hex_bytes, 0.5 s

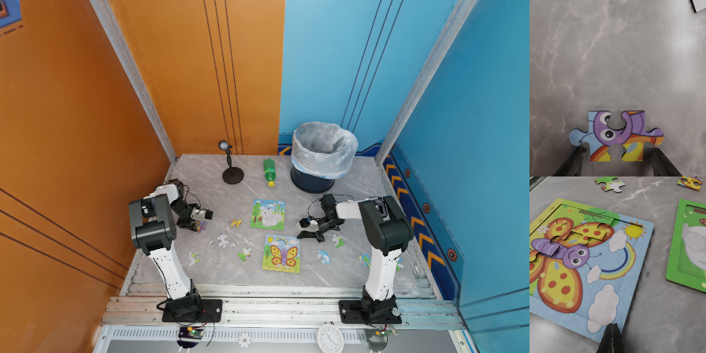R 144 878 392, -80 57 -19, -23 0 97, 0. L -307 883 456, 25 97 -4, -10 -1 -99, 53. Camera 897, 0 77 64, 100 1 0

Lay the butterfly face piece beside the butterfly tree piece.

8008008008047FC806FFF8037F77F581F8048078CB
